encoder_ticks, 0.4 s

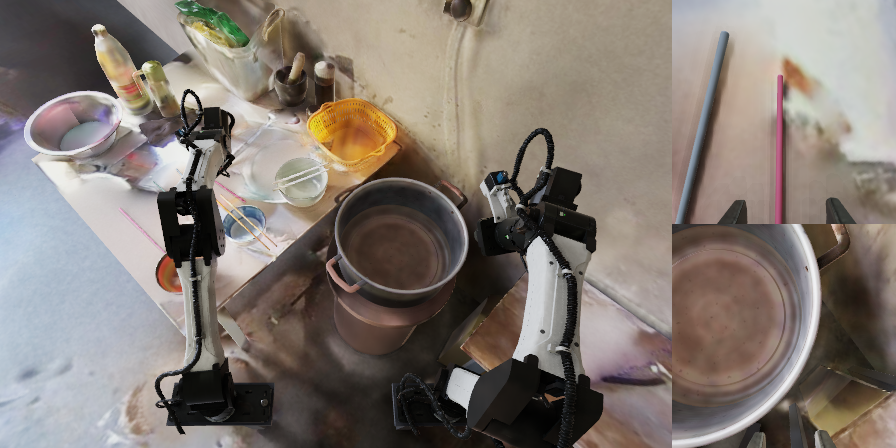R joints -23 73 72 -63 -16 -31, 288 -299 219, 49 10 -87, 20 -98 0, 24. L joints 5 149 131 -47 -22 -45, 587 350 42, 36 41 -84, 81 -58 6, 39. Camera -90 10 877, 52 -1 -86, 0 -100 2
1790,2882,2862,1333,1866,1701,24,2109,3738,3540,1512,1797,1540,39

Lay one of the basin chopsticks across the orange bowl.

1790,2882,2862,1333,1866,1701,25,2115,3744,3535,1517,1791,1549,39
